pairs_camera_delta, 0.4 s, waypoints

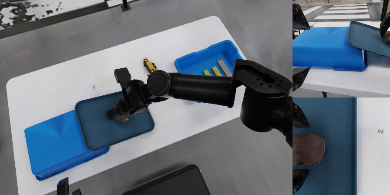R -114 72 783, -35 32 88, 87 -24 43, 83. L -258 298 609, -39 -48 79, 24 77 59, 75. Camera 817, 0 -35 -94

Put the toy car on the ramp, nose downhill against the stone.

R: position x=+26 y=-35 z=-38 rotation rx=+2.3 ry=+0.2 rz=-0.3 grip=-1 | L: position x=+0 y=+0 z=+0 rotation rx=+0.0 ry=+0.1 rz=+0.0
